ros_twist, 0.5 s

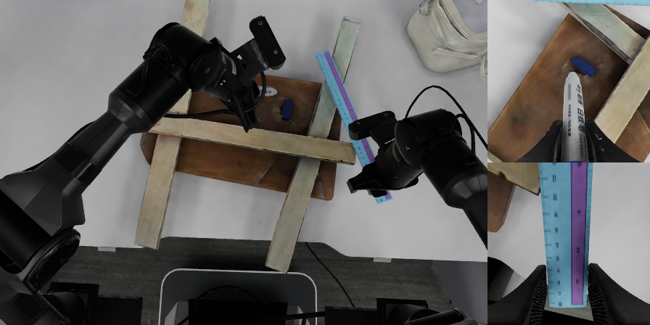R 239 -240 125, -11 -4 -99, 34 -94 0, 28. L 369 -8 206, 20 -34 -92, -88 -47 -2, 15. Camera 102 -9 859, 22 1 -98, 4 -100 0

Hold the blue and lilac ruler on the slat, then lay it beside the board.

right_twist: {linear: {x: -0.044, y: -0.037, z: -0.078}, angular: {x: -0.02, y: 0.02, z: -0.66}}
right_gripper: {position: 0.017}
left_twist: {linear: {x: 0.085, y: 0.018, z: -0.065}, angular: {x: -0.15, y: -0.06, z: -0.50}}
left_gripper: {position: 0.000}
